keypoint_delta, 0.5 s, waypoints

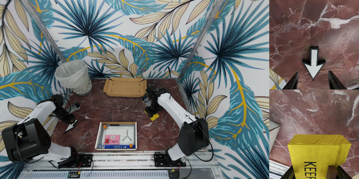R 139 671 310, 1 100 0, 84 0 55, 60. L -472 731 282, 0 100 -1, 87 0 -49, 51. Camera 798, 1 78 62, 100 -1 0

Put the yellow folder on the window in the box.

R333501389492499541505501461 L500500500504500497496500502
